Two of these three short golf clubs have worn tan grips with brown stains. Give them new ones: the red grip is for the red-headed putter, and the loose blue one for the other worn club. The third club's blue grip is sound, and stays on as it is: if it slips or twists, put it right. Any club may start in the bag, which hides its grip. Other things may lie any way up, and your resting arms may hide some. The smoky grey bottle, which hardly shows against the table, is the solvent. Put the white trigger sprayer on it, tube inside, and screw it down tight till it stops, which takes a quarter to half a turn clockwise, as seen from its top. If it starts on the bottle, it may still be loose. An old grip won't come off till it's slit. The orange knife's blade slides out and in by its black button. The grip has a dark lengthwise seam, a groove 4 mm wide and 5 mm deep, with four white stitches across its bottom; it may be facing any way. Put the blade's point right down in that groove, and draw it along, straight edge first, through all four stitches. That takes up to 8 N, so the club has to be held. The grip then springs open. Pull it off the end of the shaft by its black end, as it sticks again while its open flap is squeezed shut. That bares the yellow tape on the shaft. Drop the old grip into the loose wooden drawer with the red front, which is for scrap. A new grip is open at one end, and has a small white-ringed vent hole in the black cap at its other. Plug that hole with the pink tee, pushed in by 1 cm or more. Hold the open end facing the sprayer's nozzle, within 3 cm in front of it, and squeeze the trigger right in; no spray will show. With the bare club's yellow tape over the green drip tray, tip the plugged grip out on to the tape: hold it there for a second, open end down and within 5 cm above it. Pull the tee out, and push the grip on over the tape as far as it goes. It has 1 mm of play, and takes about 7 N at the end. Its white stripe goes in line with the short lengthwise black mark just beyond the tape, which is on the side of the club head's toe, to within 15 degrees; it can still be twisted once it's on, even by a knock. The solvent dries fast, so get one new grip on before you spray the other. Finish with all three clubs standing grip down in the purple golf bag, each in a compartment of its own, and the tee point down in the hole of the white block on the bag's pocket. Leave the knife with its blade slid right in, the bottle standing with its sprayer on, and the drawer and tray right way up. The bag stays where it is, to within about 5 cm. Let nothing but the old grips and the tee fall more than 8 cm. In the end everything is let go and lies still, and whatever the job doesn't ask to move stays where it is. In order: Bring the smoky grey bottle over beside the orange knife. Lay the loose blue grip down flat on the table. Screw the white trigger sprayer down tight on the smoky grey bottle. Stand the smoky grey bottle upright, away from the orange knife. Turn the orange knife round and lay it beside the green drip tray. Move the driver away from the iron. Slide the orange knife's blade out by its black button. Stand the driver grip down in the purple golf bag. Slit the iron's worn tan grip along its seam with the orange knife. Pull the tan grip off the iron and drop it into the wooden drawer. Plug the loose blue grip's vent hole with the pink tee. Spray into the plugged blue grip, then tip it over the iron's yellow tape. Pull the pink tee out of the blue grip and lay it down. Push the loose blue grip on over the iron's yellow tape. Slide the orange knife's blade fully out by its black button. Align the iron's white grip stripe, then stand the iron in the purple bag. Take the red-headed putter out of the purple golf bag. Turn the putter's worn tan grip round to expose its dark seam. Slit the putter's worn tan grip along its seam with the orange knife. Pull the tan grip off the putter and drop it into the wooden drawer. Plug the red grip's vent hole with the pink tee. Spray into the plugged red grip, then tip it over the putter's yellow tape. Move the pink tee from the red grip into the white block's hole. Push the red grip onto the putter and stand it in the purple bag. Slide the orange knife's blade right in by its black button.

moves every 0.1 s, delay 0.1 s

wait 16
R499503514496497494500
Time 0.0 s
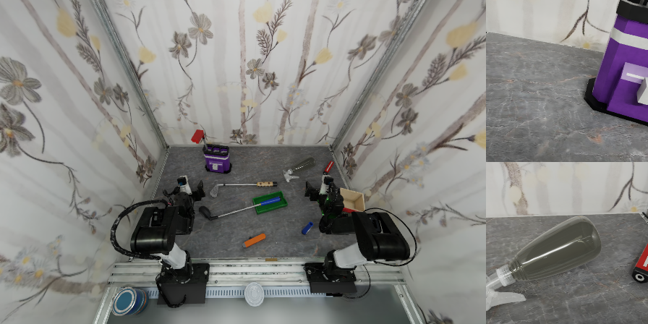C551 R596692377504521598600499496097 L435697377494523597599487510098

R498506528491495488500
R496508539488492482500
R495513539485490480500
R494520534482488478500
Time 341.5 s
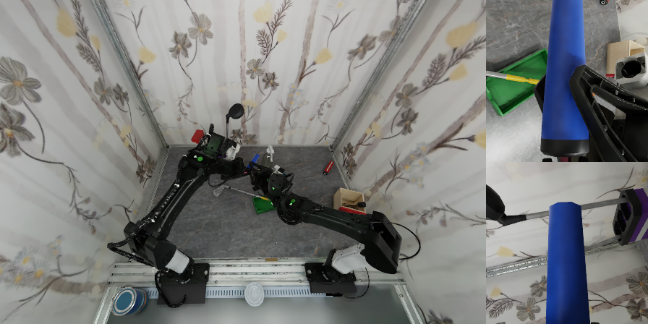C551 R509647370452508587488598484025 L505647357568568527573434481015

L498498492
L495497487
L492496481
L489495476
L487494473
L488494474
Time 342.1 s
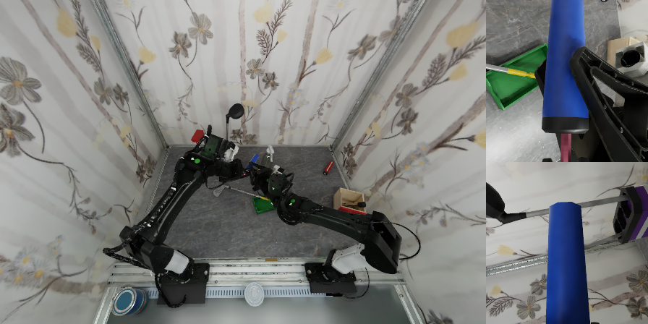C551 R509647369451508587487598484025 L503645352568568527573434481015

R501501501 L488496476
R501501501 L489497477
R502502501 L485511489504503503490
R501501501 L481525501507506506490
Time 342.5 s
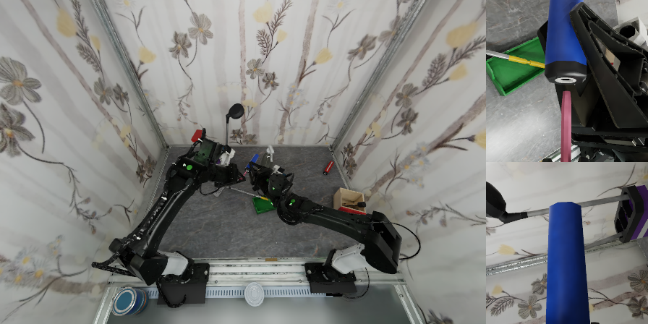C551 R509647369451508587487598484025 L500644346568568527573434480015

R501502501 L484525505507507506490
R502501501 L483526512510508507490
R502502501 L484525515513511507490
R501502501 L480532518514512508490
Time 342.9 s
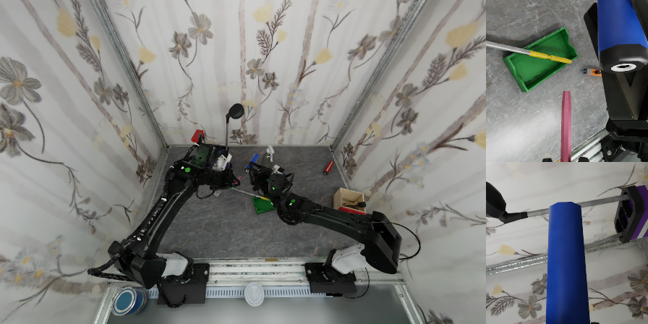C551 R509647369451508587487598484025 L494653348564572526576441474015

R502501501 L485525515512510506490
R497503494500496500490 L485526514512511506490
R492504486499491500490 L484528514513513507490
R488505480499487500490 L479536516513514508490
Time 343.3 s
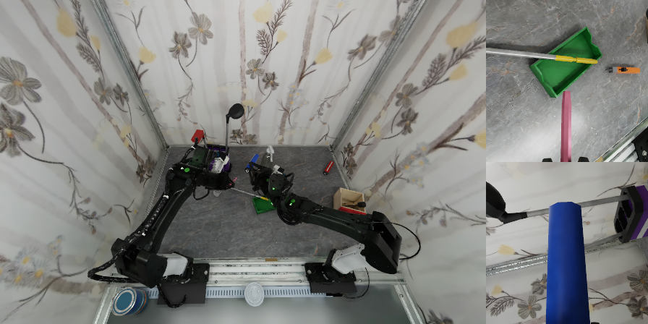C551 R509648369450509586488598483025 L488661352562574527578449463015

R488501482500488501490 L484529512511512507490
R486501479499486501490 L484529510511512506490
R485502476499485501490 L482530508512514506490
R484503472499483502490 L476536509512514507490
